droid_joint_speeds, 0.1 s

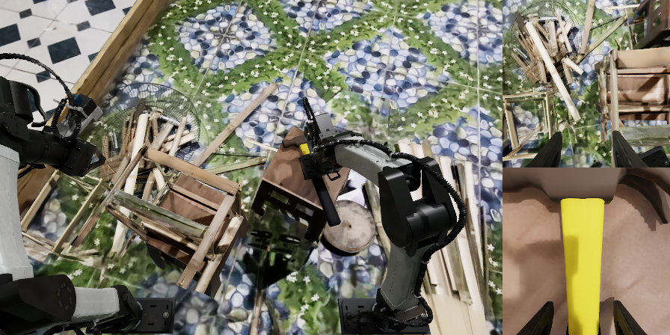R joints 19 118 76 -34 1 4, 404 -176 267, 24 6 -97, 26 -97 0, 56. L joints 17 87 98 -84 17 41, 305 355 537, 37 -19 -91, -45 -89 1, 47. Camera -13 3 1115, 45 1 -89, 0 -100 -1

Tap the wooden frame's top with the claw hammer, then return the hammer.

[0.01, -0.07, 0.03, -0.10, 0.01, 0.01, 0.38, 0.00, 0.00, 0.00, 0.00, 0.00, 0.00, 0.50]
